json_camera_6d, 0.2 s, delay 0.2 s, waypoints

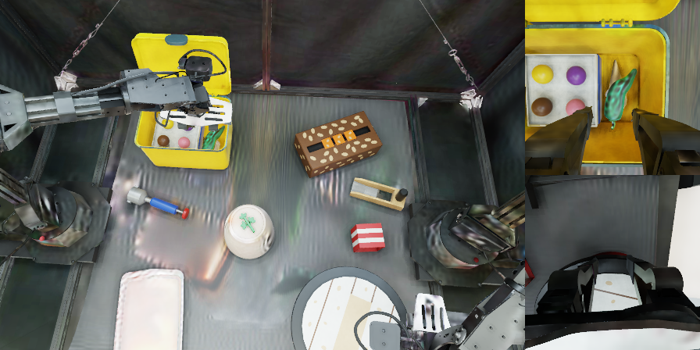R 289 316 684, -4 37 93, -12 92 -37, 33. L -141 -117 837, 0 8 100, 100 6 0, 40. Camera 871, 0 -37 -93
{"right": {"position": [0.289, 0.316, 0.684], "rotation": [0.992, 0.125, -0.010, -0.119, 0.921, -0.372], "gripper": 0.033}, "left": {"position": [-0.141, -0.117, 0.837], "rotation": [0.063, -0.995, 0.080, 0.998, 0.063, -0.002], "gripper": 0.040}}

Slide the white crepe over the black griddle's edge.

{"right": {"position": [0.265, 0.312, 0.687], "rotation": [0.992, 0.126, -0.013, -0.122, 0.922, -0.367], "gripper": 0.034}, "left": {"position": [-0.157, -0.101, 0.789], "rotation": [0.310, -0.947, 0.082, 0.950, 0.305, -0.073], "gripper": 0.040}}
